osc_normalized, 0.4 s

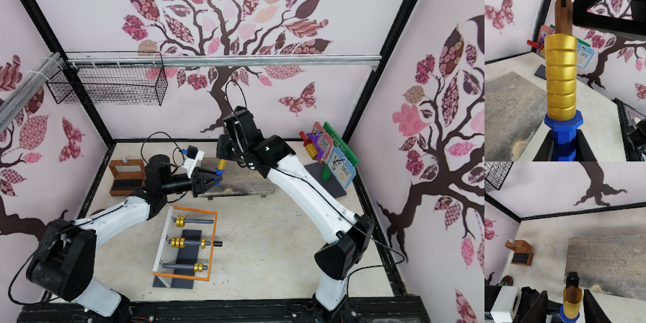R 396 -16 339, 69 38 -61, 15 -91 -39, 36. L 356 17 239, 29 -94 -16, -85 -34 42, 20. Camera -124 -51 889, 64 -2 -77, -2 -100 0

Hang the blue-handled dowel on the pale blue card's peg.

[0.022, 0.009, -0.031, 0.000, 0.000, 0.000, 0.23, -0.003, -0.002, 0.000, 0.000, -0.002, -0.005, 1.00]
